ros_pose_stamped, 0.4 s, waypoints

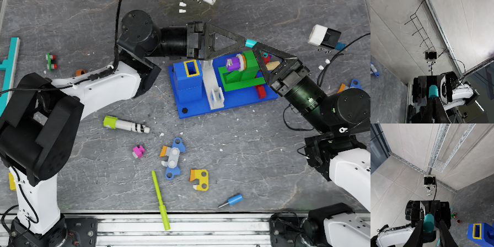R 325 -142 290, 70 69 19, 45 -22 -87, 21. L 342 -101 291, -12 -98 19, -47 22 85, 4. Camera 3 6 815, 32 -1 -95, -1 -100 1
right_pose: {position: {x: 0.3254, y: -0.1416, z: 0.2897}, orientation: {x: -0.629, y: 0.093, z: -0.461, w: 0.619}}
right_gripper: {position: 0.0212}
left_pose: {position: {x: 0.3416, y: -0.1010, z: 0.2910}, orientation: {x: 0.605, y: -0.200, z: 0.153, w: 0.755}}
left_gripper: {position: 0.0038}

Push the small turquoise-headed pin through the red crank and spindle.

right_pose: {position: {x: 0.3259, y: -0.1414, z: 0.2923}, orientation: {x: -0.628, y: 0.091, z: -0.463, w: 0.619}}
right_gripper: {position: 0.0106}
left_pose: {position: {x: 0.3420, y: -0.1011, z: 0.2908}, orientation: {x: 0.605, y: -0.199, z: 0.153, w: 0.755}}
left_gripper: {position: 0.0000}
